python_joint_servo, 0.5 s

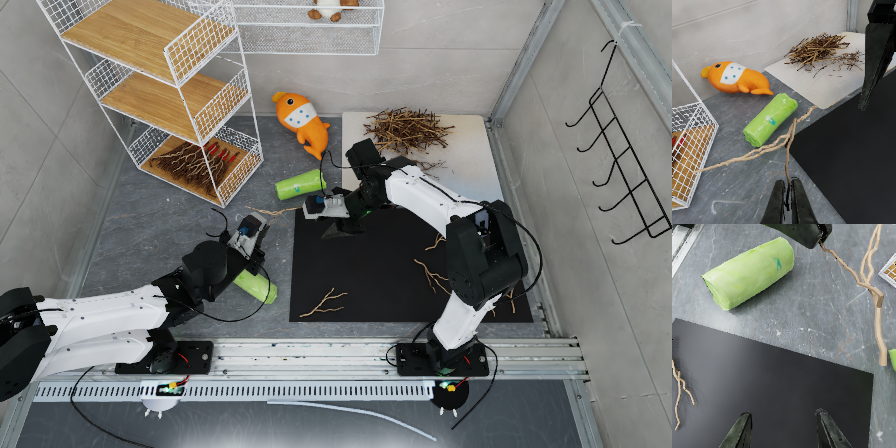R joints 28 97 70 -46 -39 -73, 265 -38 134, -10 67 -74, 96 25 10, 39. L joints -51 59 12 32 -21 8, 246 93 155, 84 -48 -24, -53 -82 -22, 4. Camera -173 -47 891, 51 -2 -86, 0 -100 3
right.servo_j([0.491, 1.695, 1.227, -0.802, -0.687, -1.266])
right.gripper.move(0.039)
left.servo_j([-0.897, 1.031, 0.202, 0.564, -0.362, 0.142])
left.gripper.move(0.004)

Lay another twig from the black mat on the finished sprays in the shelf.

right.servo_j([0.902, 1.457, 0.837, -0.650, -0.436, -0.937])
right.gripper.move(0.060)
left.servo_j([-0.420, 0.350, 0.084, -0.143, -0.325, 0.006])
left.gripper.move(0.000)
